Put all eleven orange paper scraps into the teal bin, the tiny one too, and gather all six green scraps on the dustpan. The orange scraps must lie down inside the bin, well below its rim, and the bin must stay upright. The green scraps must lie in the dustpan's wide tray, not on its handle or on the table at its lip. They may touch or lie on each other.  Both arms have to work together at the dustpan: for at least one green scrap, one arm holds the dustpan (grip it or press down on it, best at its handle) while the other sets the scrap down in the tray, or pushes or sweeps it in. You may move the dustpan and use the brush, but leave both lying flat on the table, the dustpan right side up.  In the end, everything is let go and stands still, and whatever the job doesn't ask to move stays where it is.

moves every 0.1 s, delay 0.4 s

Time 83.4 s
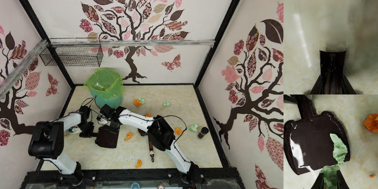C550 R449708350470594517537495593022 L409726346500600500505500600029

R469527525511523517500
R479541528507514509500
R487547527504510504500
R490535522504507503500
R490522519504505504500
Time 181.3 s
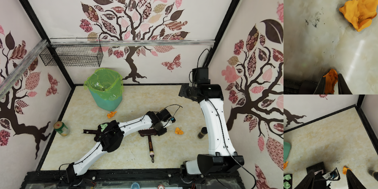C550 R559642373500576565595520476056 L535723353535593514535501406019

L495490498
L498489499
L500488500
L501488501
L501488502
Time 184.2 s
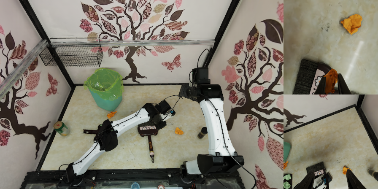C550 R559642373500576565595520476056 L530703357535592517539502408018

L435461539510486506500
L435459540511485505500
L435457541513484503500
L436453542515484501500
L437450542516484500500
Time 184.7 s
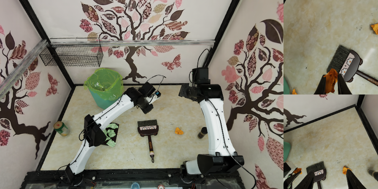C550 R559642373500576565595520476056 L507680375530589535556513418018

L437450544517483499500
L438452546517483499500
L435458546516482499500
L432462547516482500500
L431480546512482502500
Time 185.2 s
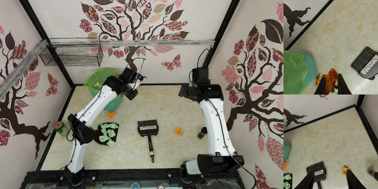C550 R559642373500576565595520476056 L482660391523581554571524434018

L432493546509483503500
L439514543503486505500
L444531542498488507500
L454553540492491508500
L461572537487493509500
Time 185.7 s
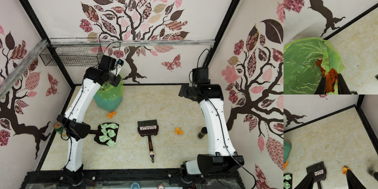C550 R559642373500576565595520476056 L455645407510570570585531457018

L470581527483494508500
L476580520483495507500
L483579513482495506500
L487579509482495505500
L489580505481494505500
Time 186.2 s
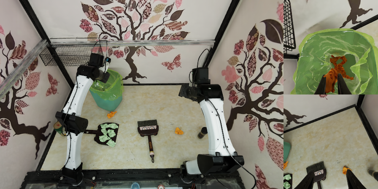C550 R559642373500576565595520476056 L434654418497573569589534468018

L490579501481493504500
L489579497480491503500
L488578494481490502500
L488576492481490502500
L489574491482490501500
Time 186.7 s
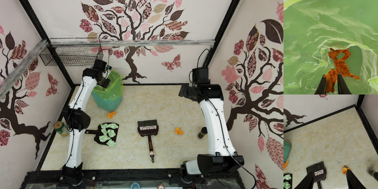C550 R559642373500576565595520476056 L430675421491583554588532466018

L491565492484491501500
L493558492486493501500
L494543493489495501500
L495530495493496501500
L495526496494497501522
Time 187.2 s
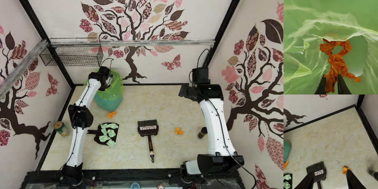C550 R559642373500576565595520476056 L428694419488592538591526467018

L494526497494497501522
L494526497494497502514
L494526497494497502500
L494524497494497502500
L495517497496498502500
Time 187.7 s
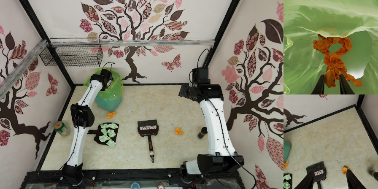C550 R559642373500576565595520476056 L428701418487594532592523468032

L497506498
L498498499
L499496500
L500496500
L500493502
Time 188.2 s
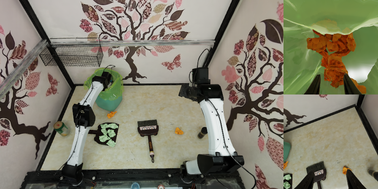C550 R559642373500576565595520476056 L427708417486595526593522469039

L501493502
L501492502
L501492502
L501493501
L501493501
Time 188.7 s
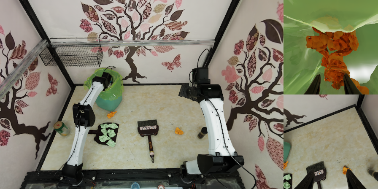C550 R559642373500576565595520476056 L426709417484596525592523470039

L501493501
L501495501
L501497501
L501498501
L501498501
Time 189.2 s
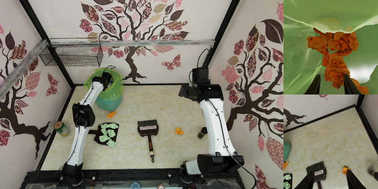C550 R559642373500576565595520476056 L426708417485595526592523470039

hold
hold
hold
L500502498
L500503498
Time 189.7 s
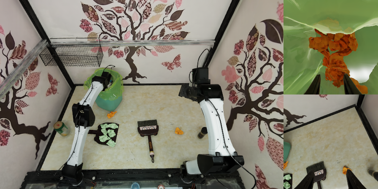C550 R559642373500576565595520476056 L426707417485595527592523470039

L500503498
L500494500501501500500
L499486501503502501500
L500470504507504502500
L501454507511506502500
L502444510515507502500
L503441512516508501500
L504440512517508501500
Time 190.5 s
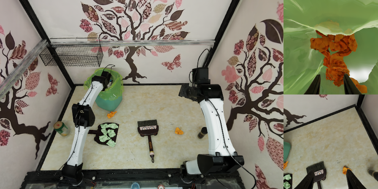C550 R559642373500576565595520476056 L426706418485595529592524470039

L505443512517508501500
L506444510517507500500
L508441509518507499500
L512435509521507495500
L516430509522508491500
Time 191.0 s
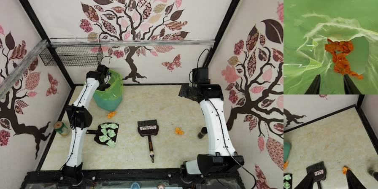C550 R559642373500576565595520476056 L426686420487589544590529468039

L529429504522508485540
L541431500521509481540
L558445492517512481523
L570457486512515481500
L579479480506520487500
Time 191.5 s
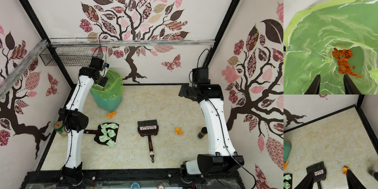C550 R559642373500576565595520476056 L428664420492579561589533469048

L581496479503523492500
L581515475499526497500
L582523473497527500500
L580527472497527501500
L579531471497527500500
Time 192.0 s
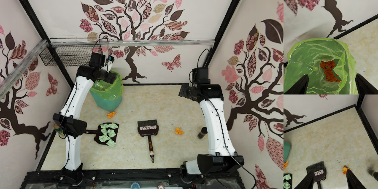C550 R559642373500576565595520476056 L449646412516569571588523458080

L576544470494526500500
L575548470493524499500
L576547471494523497500
L578553472493523496500
L578563471492523496500
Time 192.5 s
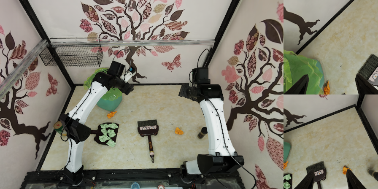C550 R559642373500576565595520476056 L479657397535575556569520430080

L578567470492522496500
L577566468493522495500
L579561467494522493500
L579559465496522491500
L578559464496521489500
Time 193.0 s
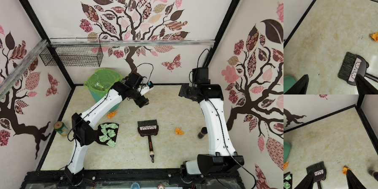C550 R559642373500576565595520476056 L505672382548580537547512413080

L577558463497521488500
L576557463498521487500
L568553467499519487500
L562544471500517486500
L549526481501513486500
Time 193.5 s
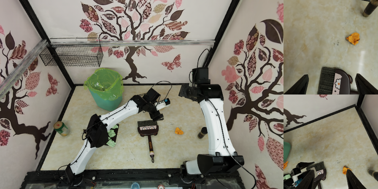C550 R559642373500576565595520476056 L532692367559579518524504403080

L539513489502510487500
L527505495502507489500
L519504498502505492500
L513508499501504494500
L511510498500504496500
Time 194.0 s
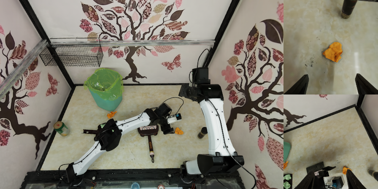C550 R559642373500576565595520476056 L551710354567574504507499400080

L510511497499504496500
L509512497499504497500
L508511497499504497500
L506509498500503498500
L504502498
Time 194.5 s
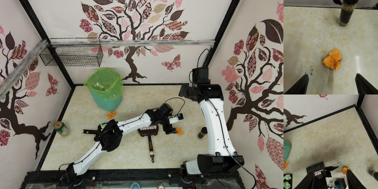C550 R559642373500576565595520476056 L555708354571570504505501400080

L503497499
L501496499
L500498500
hold
hold
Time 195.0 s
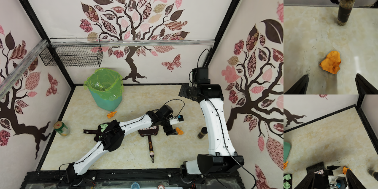C550 R559642373500576565595520476056 L557712353573568501502500400080

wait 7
L503505501
L506511502
L512522503
L516537502
L515546500498499503500
L512545499498499504500
L507532499498499503500
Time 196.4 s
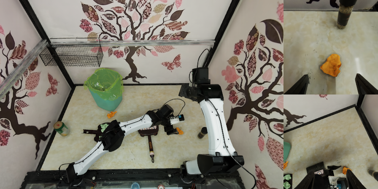C550 R559642373500576565595520476056 L558710354575566502501502400080

L505520501499498502500
L501511502499498502500
L500509502499497502500
L498512501499497502488
L497514500498497503488
